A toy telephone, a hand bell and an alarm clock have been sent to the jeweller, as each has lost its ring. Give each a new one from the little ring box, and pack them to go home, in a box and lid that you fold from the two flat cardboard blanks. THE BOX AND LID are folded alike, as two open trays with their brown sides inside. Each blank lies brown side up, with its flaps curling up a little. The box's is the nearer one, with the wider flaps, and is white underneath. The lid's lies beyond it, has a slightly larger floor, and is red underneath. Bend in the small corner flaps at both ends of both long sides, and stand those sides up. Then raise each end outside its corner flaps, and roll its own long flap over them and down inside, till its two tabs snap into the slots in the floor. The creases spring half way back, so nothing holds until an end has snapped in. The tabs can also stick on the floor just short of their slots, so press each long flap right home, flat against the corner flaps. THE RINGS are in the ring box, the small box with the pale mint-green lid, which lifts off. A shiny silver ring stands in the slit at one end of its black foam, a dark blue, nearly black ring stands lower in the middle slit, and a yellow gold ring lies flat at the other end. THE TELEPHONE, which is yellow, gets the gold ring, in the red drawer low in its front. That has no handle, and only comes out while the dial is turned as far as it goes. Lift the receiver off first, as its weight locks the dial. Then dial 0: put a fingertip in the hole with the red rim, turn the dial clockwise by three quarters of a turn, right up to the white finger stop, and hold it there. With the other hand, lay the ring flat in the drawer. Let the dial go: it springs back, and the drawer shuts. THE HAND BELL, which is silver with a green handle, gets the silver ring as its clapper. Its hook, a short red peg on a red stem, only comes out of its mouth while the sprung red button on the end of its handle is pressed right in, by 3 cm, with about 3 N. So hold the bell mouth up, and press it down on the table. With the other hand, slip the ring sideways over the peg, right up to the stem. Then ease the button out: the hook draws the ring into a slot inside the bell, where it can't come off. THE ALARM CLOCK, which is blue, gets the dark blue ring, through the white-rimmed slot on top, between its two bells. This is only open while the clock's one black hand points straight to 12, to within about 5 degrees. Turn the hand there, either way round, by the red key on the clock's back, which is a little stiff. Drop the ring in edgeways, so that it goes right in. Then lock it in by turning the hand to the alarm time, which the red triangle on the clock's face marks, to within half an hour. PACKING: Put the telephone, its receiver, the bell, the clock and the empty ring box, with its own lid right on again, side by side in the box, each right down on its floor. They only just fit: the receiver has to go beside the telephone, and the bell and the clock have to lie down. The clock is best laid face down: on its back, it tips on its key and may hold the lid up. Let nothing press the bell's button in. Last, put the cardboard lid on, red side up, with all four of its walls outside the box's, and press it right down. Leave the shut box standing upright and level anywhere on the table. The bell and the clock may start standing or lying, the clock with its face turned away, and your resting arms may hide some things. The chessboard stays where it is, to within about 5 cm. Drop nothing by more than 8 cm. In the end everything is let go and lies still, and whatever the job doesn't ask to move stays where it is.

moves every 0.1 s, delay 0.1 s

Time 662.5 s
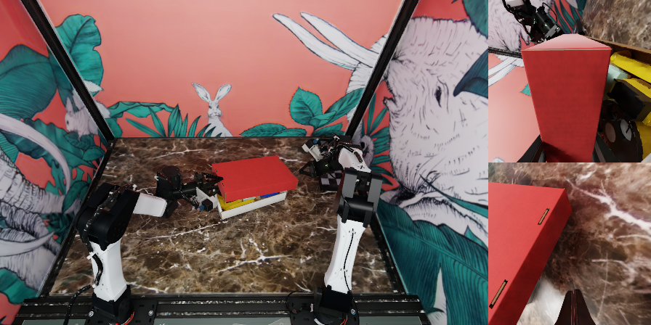C550 R557705408433569529570544557000 L480691384592516535493596472043

L499503492507505503490
L499505492509505503490
L499506492510504503490
L499508493510504503490
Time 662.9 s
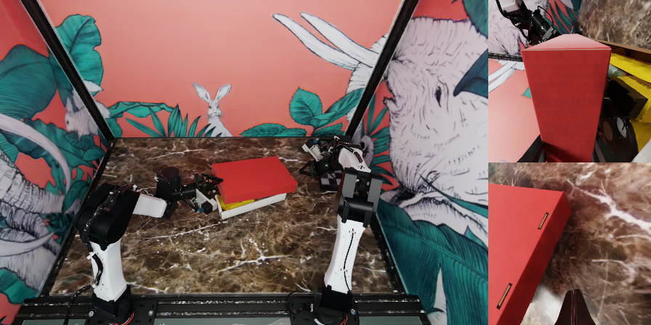C550 R557705408433569529570544557000 L480692383592517534490597479043

L499510494510504503490
L499511496510503503490
L499510497509502503490
L499509497508502503490
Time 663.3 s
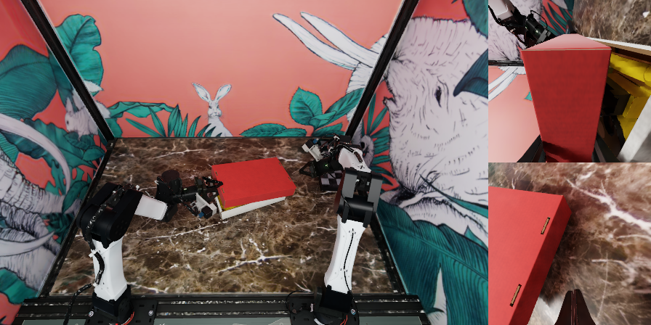C550 R557705408433569529570544557000 L479696382592517535487598487043

L500510497507502503490
L500511498507501503490
L500511498506501503490
L499510499503500502490
